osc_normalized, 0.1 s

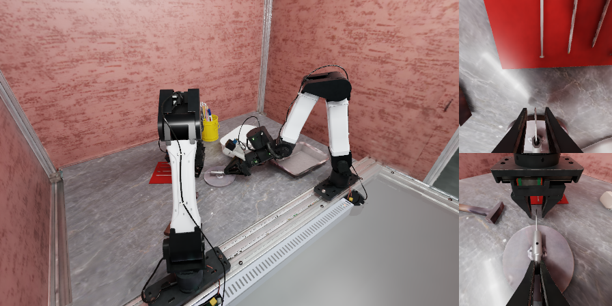R 289 1 33, 49 70 -53, 82 -58 0, 11. L 359 101 24, -1 0 -100, 82 -57 -1, 29. Camera -270 375 561, 69 -47 -55, -57 -82 0

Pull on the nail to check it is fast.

[0.000, 0.000, 0.000, 0.000, 0.000, 0.000, 1.00, 0.000, 0.000, 0.000, 0.000, 0.000, 0.000, 0.40]
